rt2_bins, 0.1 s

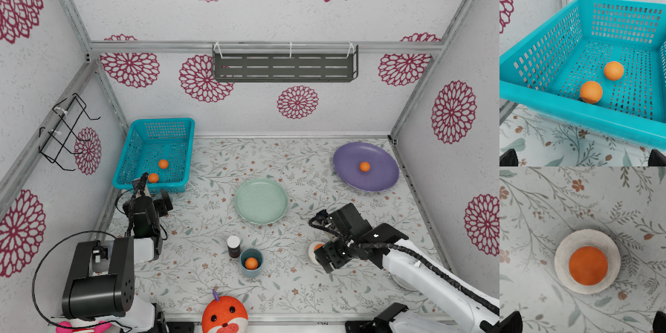R 204 -183 91, 29 17 -94, 52 -85 1, 92. L 391 392 106, 89 32 -33, 34 -94 0, 92. Camera -109 53 880, 63 0 -78, 0 -100 0

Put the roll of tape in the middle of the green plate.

0 130 129 127 129 127 128 0 128 128 128 128 128 128 0
